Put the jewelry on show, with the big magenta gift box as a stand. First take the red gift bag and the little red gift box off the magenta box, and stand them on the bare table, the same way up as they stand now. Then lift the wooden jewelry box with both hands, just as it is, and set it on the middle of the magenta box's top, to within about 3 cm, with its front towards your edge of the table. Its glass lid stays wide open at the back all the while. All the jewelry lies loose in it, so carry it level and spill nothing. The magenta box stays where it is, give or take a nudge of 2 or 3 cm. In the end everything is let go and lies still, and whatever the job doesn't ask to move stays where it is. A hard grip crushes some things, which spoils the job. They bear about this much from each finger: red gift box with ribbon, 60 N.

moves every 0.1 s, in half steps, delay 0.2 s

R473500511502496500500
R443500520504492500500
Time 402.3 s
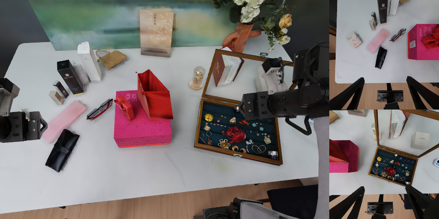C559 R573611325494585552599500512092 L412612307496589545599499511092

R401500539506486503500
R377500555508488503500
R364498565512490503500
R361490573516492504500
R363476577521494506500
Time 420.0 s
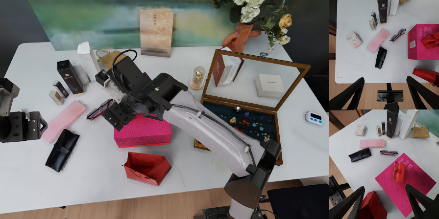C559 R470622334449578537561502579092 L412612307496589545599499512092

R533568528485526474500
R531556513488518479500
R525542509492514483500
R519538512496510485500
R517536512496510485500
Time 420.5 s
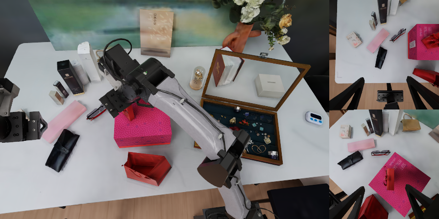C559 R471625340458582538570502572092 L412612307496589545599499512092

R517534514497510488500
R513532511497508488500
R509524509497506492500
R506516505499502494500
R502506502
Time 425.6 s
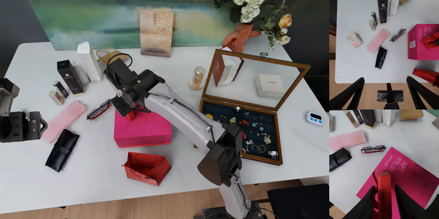C559 R471642345466585540574498567043 L412612307496589545599499512092

R500502498500500498490
R502502498500502498490
R502502498500502498490
R502502498498502500490
R502502500498500500490
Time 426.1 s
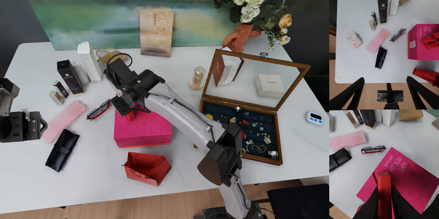C559 R471642345465585540574499567022 L412612307496589545599499512092

R502502500498500500495
R500502498500500500495
R500490498500500498495
R500478498500500498505
R502464500
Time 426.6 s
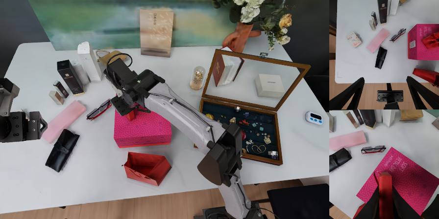C559 R471642345465585540574499567022 L412612307496589545599499512092

R504466500
R506500497493502491500
R509538495487500487500
R509568495484500482500
R504572496484500482500
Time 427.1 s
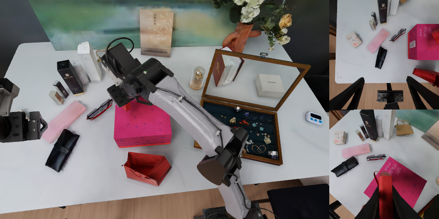C559 R470626346459579545574500567022 L412612307496589545599499512092

R500566498488500485500
R500558500489500487500
R500546502491500491500
R502530500495502493500
R502512500
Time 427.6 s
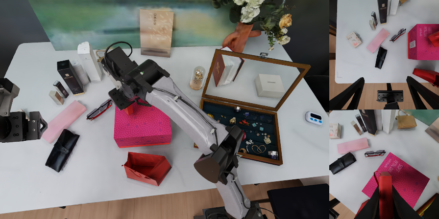C559 R471633346464584541574499567022 L412612307496589545599499512092

hold
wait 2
R526500483
R550502467
R546492469
R543448473513504513500
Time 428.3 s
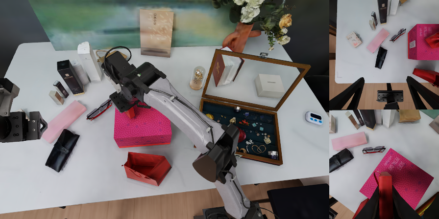C559 R475642342471589535574498568022 L412612307496589545599499512092

R549450473513504513500
R566456463513506513500
R546448481514504516500
R548448481514506516500
R548452481514506516500
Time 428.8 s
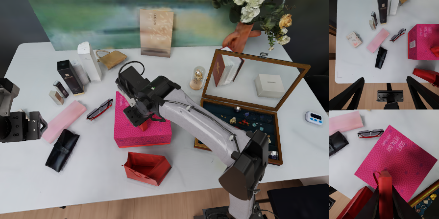C559 R487641332472590534574498567022 L412612307496589545599499512092

R566464467513506511500
R549460477513504513500
R549456479515504514500
R553460476515504514500
R568470463511504511500
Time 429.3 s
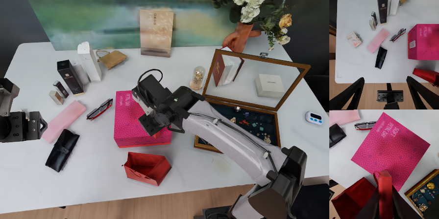C559 R497639326471589536576498565022 L412612307496589545599499512092

R551466476513504511500
R549464475513502511500
R554472470511502509500
R571482458509502507500
R554478470509502509500
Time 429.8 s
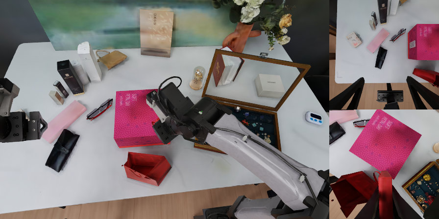C559 R509638318471588538577498563022 L412612307496589545599499512092

R554478466509500507500
R561486460506500505500
R576496448
R559492456
R557502454
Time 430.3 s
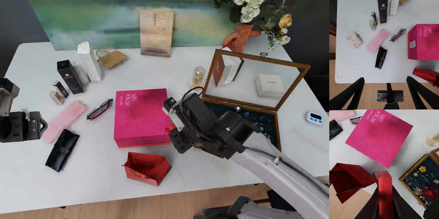C559 R521636312471586542580498560022 L412612307496589545599499512092

R558518452502496502500
R573530444
R553516456
R543526460504494502500
R536546464502494502500
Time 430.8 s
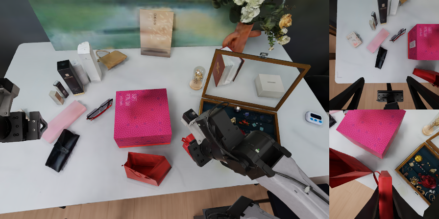C559 R534639304472586543582498558022 L412612307496589545599499512092

R545566461
R527540475506496505500
R511538487509494507500
R500550496511492509500
R502564498509494507500
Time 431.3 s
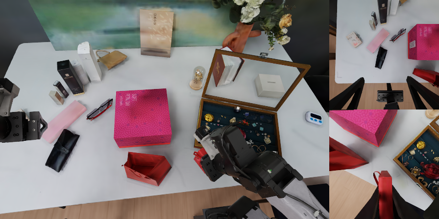C559 R542650297474588540582498557022 L412612307496589545599499512092

R498548504511494509500
R489530513515494512500
R484522516517494512500
R484522516515494512500
R484518516515494510500
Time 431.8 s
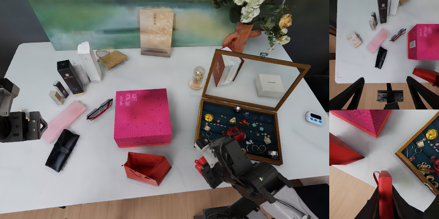C559 R545663294475589538582498558022 L412612307496589545599499512092

R484512516515494510500
R484506514515496510500
R486504515513496510500
R486504515513496510500
R488506515513496510500
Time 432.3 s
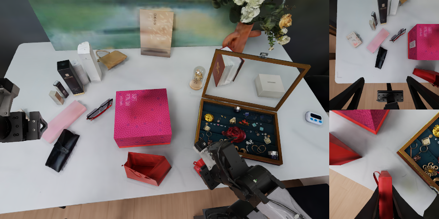C559 R544668294474588539582498558022 L412612307496589545599499512092

R487506513511496509500
R487500513511496509500
R489498511511496507500
R489498509509496507500
R491498507509496507500
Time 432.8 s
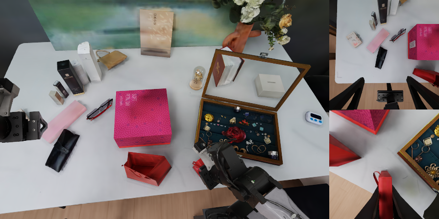C559 R544670295474588540582498558022 L412612307496589545599499512092

R491498507509496507500
R491498507509496507500
R491498507507496507500
R493500505504496504500
R496498504
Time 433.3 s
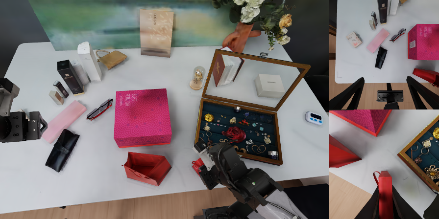C559 R543670296471586543581498558022 L412612307496589545599499512092

hold
hold
hold
hold
R500500500500500500525
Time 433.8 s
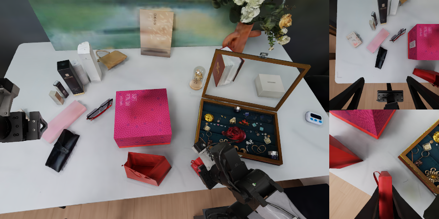C559 R543669296469585543580498560022 L412612307496589545599499512092

R500498500500500500525
R500500498500500500515
hold
R502500500
hold
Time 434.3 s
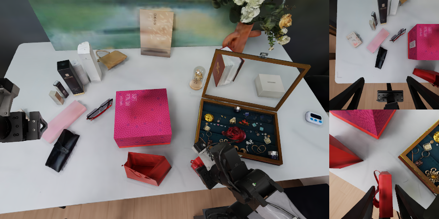C559 R543669296469585543580499560046 L412612307496589545599499512092

hold
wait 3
R500480498 L527510511500502498460
R500458498 L556518522503504494460
R502422500 L596534539503506490462
R504388500 L617540549507504489482
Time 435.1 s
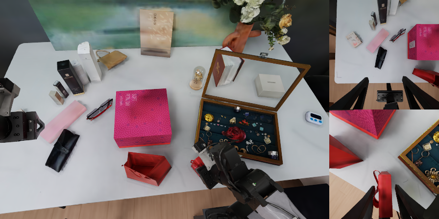C559 R543669296469585543580499560046 L415613308498590544600497509054

R539402512498510498500 L628538559511500487491
R576438521492518495500 L628534565513496487500
R606490524487524492500 L625532570516492486500
R606512524487520494500 L626538576514492485500
R599514529490514497500 L628548579512492485500
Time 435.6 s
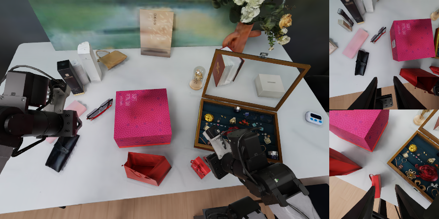C559 R553652303476582551589497546046 L443621316511589545599489498036

R593512536494512499500 L630548581512494485500
R592508544498510502500 L632546579512494485500
R592500557504512500500 L636542580514496483500
R599492569510514499500 L638540580514496483500
R604488576514516498500 L642534582516498482500
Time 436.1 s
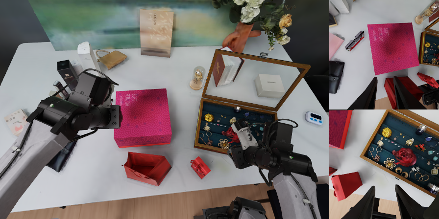C559 R575659308486588546596501527046 L471633328519587545598481495036

R608488576514518498500 L645524587518498480500
R612488579515520496500 L649516589521500478500
R612490579513522495500 L651514587521500478500
R616492579511524495500 L649516585519502478500
R618494578511528495500 L652520583518502480500
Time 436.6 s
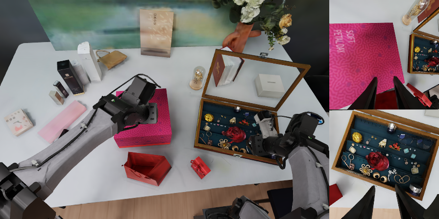C559 R596662319494587548599501510046 L499645339529584546596473490036

R622496576509530495500 L650524579516502480500
R623500572507532495500 L651532575516504480500
R625504570507534495500 L647540571514504479500
R614508561505532494500 L628554563512502483500
R603512552502532496500 L611568553510502485500
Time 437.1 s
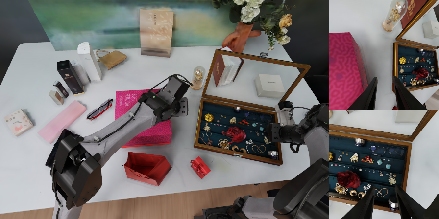C559 R618665332503586551600501494046 L527655353539578549592464484036

R578516539502526496500 L573566534509500489500
R559518529502520496500 L546558523507500491500
R538512518500514496500 L526528517509500493500
R528504515500510496500 L519510514509498493500
R523498513500508496500 L513514510504498496500
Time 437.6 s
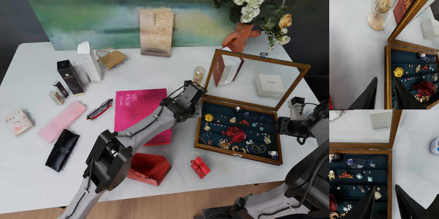C559 R629669338509586551598500482046 L540666359544574551589459482036

R521496512500508498500 L508520505
R519496510500508498500 L506522503
R519498510500508498500 L506522503
R513500508500506498500 L506522501
R508500503 L504522500
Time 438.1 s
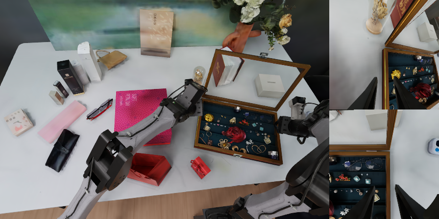C559 R631669339511585551598499480046 L541666360546572552588457481036

R504500502 L500514498
L498506500
hold
L500494502
L500494502
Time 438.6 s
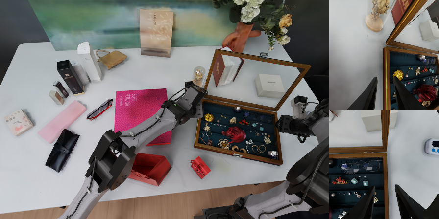C559 R632669339513585551598499478046 L542669359545573552589458482036

L500496502
L500496500
L500496500
L500496500
L500496500
L500496500
R502516500500500500485 L510510497
R506532501500500500485 L523522494502502498500
R504532498500500500492 L521522496
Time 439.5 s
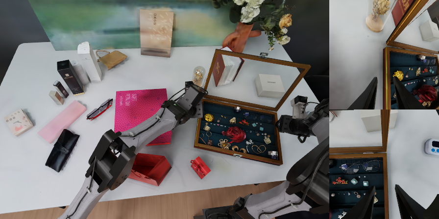C559 R633669339513585551598498478039 L542669359545573552589458482036

R499540494 L523532494
R495542489 L519536496
R493548489 L516536500
R493546487 L512534499
R493540487 L510530499
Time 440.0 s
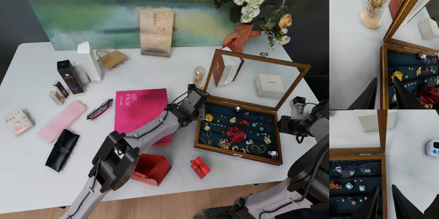C559 R634673341514584552598498478032 L545673358546572553589458480036

R493534487 L510522499
R493534487 L512520499
R491536487 L512524499
R492538485 L512528499
R492532485 L508522499
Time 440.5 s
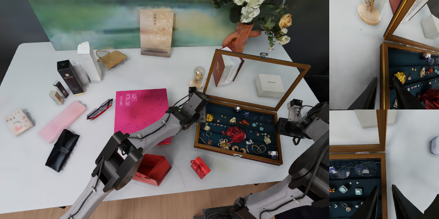C559 R634677341514584553598497478032 L546676358546572553589458480036

R490526485 L506510501
R490520485 L506500503
R490520485 L506498503
R490520483496498504500 L506500503
R490520483496498504500 L504500502
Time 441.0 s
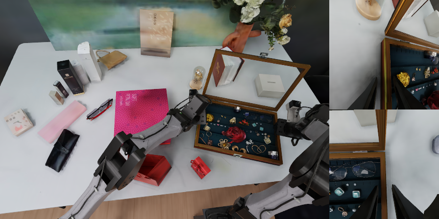C559 R634679341514584553598497478032 L547679358545572552589458481036

R490518485496498504500 L504500502
R495510491 L504500502
R496504498
hold
L504496500
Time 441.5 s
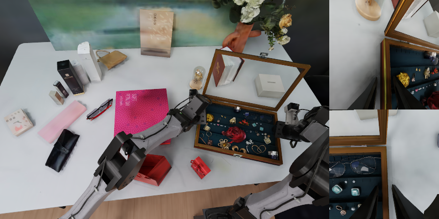C559 R633681339513585551598498478032 L547680358545572552589458481036

L504492502
L504490502
L502492502
hold
hold
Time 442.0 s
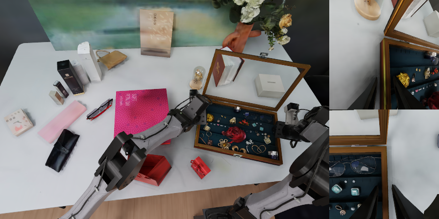C559 R633681339513585551598498479032 L548680358546572553589458480036

hold
R498500500500500502469 L498500500500500500464
R498500500500500502469 L498500500500500500464
R498500500500500502488 L500500500500500500482
R498500500500500502488 L500500500500500500482
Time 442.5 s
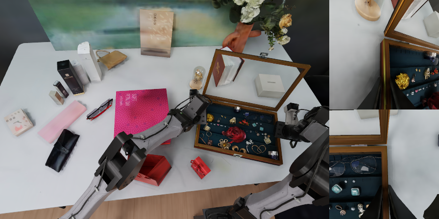C559 R633681339513585551598498479013 L548680358545572553589458481019

R498500500500500502488 L500500500500500500482
R498490500 L500490500
R498480500 L500480500
R498464500 L500466498
R498450500 L500452498
R502448502 L500452500
R502450504 L502454502
R503452506 L504454504
R505452507506502497490 L503456506503500494490
R505452509506502497490 L503456506505500494490
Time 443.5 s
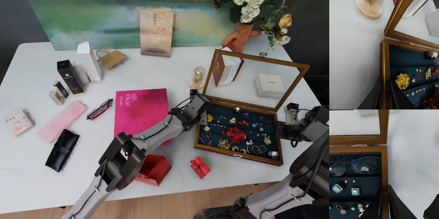C559 R633681338511586549598499479013 L547679357543574552590460482019

R505452509506502497490 L505454507505500494490
R505454509506502497490 L505456507505500494490
R507456509507502495490 L505458509505502492490
R507460511509500495490 L507460511507502493490
R506464515511500495490 L509462509507502491490
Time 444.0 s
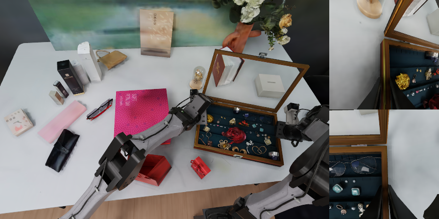C559 R632680337511588547598500478013 L547678356542575550590461482019

R506468517511498495490 L511464507507502493490
R506474519510498497490 L509464509507500493490
R506478521510498497490 L509466509507500493490
R506484521510498497490 L507466509507500493490
R506486519510498497490 L507468509507500493490
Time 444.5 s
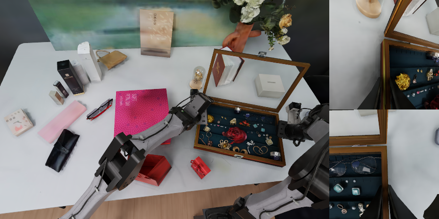C559 R632677336512588546597498478013 L547678356543575550590460482018

R506488519510498497490 L507468509507500493490
R504488519510498497490 L507468509507500493490
R504488519510498497490 L507470509507500495490
R504488517510498497490 L507470509507500495490
R504490517508498497490 L507472507507500495490
R504492515506498497490 L505476507505500494490
R505496511 L506482505503500494490
R506500505 L506486501
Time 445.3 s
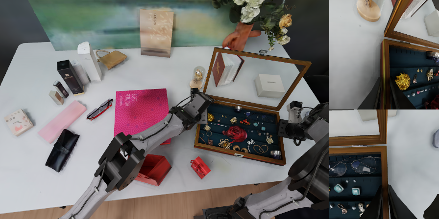C559 R632676338512587548597499478013 L547676357543574552590461481018

R506500503 L506490499
R506502501 L506490499
R506502501 L506492499
R506502499 L506492499
R506502499 L506492499
R506502499 L506492499
R504502498 L504492498
R504502500 L506492499
R504502498 L506492499
R504502498 L504492498
R504502498 L504492498
R500482502498498498490 L498472496
R494460503 L492452495500498496490
R483428506498494500490 L479418492500496498490
R471406507498494500490 L465394488498494498490
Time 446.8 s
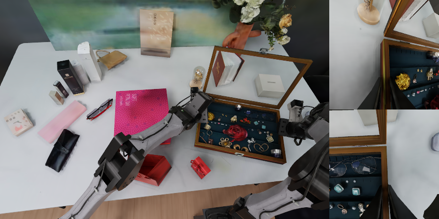C559 R633674340512585551598499479013 L547674358543573553590460481018

R451398507496492502490 L445384484498492502490
R435404505494492503490 L430386482498490502490
R415426501489492507490 L410406480496488504490
R402448497485494508490 L398426479495488506490
R400480491481496508490 L398456479493492505490
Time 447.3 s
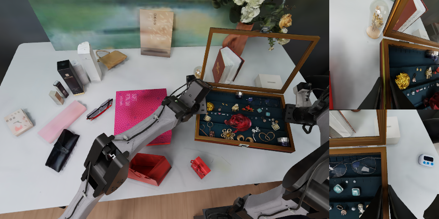C559 R627652345511581557599496485013 L540654357543570557589458485019

R407500488481498506490 L403480481493494505490
R421514483479502506490 L421496487494496503490
R428524482479504504490 L427506490496498504490
R428530482480504502490 L426512494496498502490
R430532482480506502490 L428516494
